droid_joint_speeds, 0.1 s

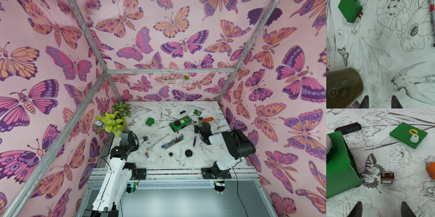R joints 11 96 25 38 6 4, 384 -244 48, 84 6 -55, 8 -100 0, 47. L joints -5 36 35 -52 0 66, 197 286 144, 59 -5 -81, -77 -34 -54, 27. Camera -114 77 889, 65 0 -76, -1 -100 0

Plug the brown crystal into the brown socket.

[-0.01, 0.00, 0.00, 0.00, -0.04, -0.01, 0.48, 0.00, 0.00, 0.00, 0.00, 0.00, 0.00, 0.71]
